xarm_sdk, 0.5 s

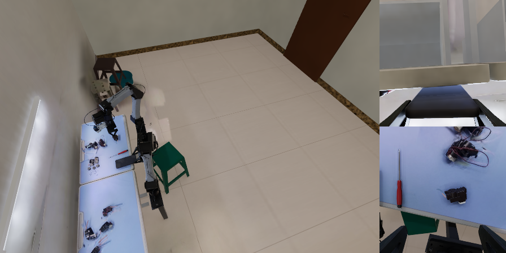R 209 -211 317, 16 4 -99, 26 -97 0, 92. L 93 5 187, 90 6 -44, -4 100 5, 77. Camera -94 800 1466, -20 -59 -79, -95 32 0
right.set_servo_cartesian([208.6, -210.9, 317.2, 179.9, -9.3, 15.2])
right.set_gripper_position(844)
left.set_servo_cartesian([93.2, 5.5, 186.7, 173.0, 63.6, 175.9])
left.set_gripper_position(706)

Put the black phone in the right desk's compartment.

right.set_servo_cartesian([208.7, -210.9, 317.4, 180.0, -9.3, 15.2])
right.set_gripper_position(850)
left.set_servo_cartesian([28.0, -11.4, 238.8, 182.0, 60.6, 186.6])
left.set_gripper_position(329)
